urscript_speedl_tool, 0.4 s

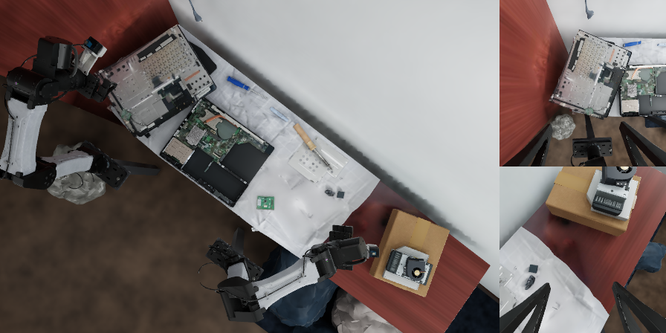R 329 1116 -215, 55 83 -2, -2 -1 -100, 89. L -431 963 300, 26 90 35, 81 0 -59, 94. Camera 1265, 0 100 4, 100 0 0

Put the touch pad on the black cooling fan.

speedl(in_tool([-0.202, -0.078, -0.086, 0.00, 0.01, -0.01]), a=5) # right
rq_move(30) # right
speedl(in_tool([0.000, 0.000, 0.000, 0.00, 0.00, 0.00]), a=5) # left
rq_move(0) # left
